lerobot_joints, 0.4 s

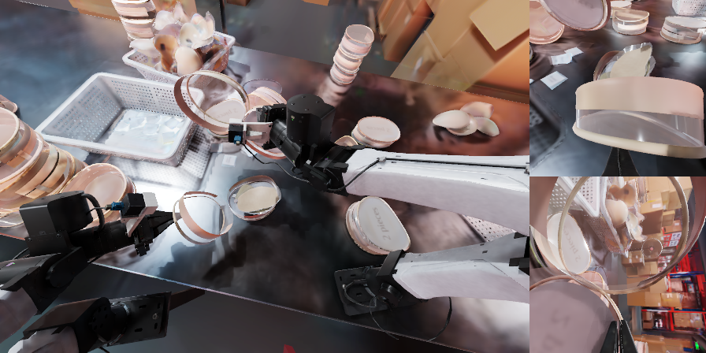R joints 39 93 52 28 17 -76, 412 -44 226, 91 36 -22, 27 -10 96, 4. L joints 3 55 12 -7 60 44, 198 172 105, 37 -85 -38, -92 -40 1, 0. Camera 59 10 530, 47 -12 -87, -12 -99 7
{"right_j1.pos": 38.5, "right_j2.pos": 93.2, "right_j3.pos": 51.8, "right_j4.pos": 28.3, "right_j5.pos": 16.6, "right_j6.pos": -75.7, "right_grip.pos": 4, "left_j1.pos": 2.6, "left_j2.pos": 54.6, "left_j3.pos": 12.2, "left_j4.pos": -6.6, "left_j5.pos": 59.8, "left_j6.pos": 43.5, "left_grip.pos": 0}

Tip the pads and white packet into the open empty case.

{"right_j1.pos": 31.9, "right_j2.pos": 95.9, "right_j3.pos": 65.1, "right_j4.pos": 9.2, "right_j5.pos": 13.0, "right_j6.pos": -61.7, "right_grip.pos": 0, "left_j1.pos": 2.6, "left_j2.pos": 54.6, "left_j3.pos": 12.2, "left_j4.pos": -6.6, "left_j5.pos": 59.8, "left_j6.pos": 43.5, "left_grip.pos": 0}
